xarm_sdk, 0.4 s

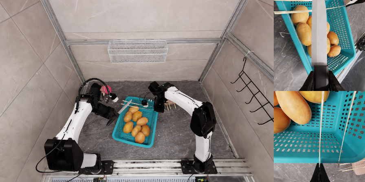R 331 -85 131, 5 3 -100, 98 -17 5, 1. L 250 193 205, 11 -59 -80, -52 -72 46, 24. Camera -133 54 883, 65 1 -76, 0 -100 -1
right.set_servo_cartesian([330.6, -85.0, 130.8, 177.2, -2.3, 80.6])
right.set_gripper_position(12)
left.set_servo_cartesian([250.0, 193.0, 204.9, 149.9, -22.8, -23.3])
left.set_gripper_position(216)

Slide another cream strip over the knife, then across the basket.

right.set_servo_cartesian([330.9, -84.0, 125.1, 177.9, -1.2, 81.0])
right.set_gripper_position(0)
left.set_servo_cartesian([250.2, 193.0, 204.9, 150.0, -22.9, -23.2])
left.set_gripper_position(0)
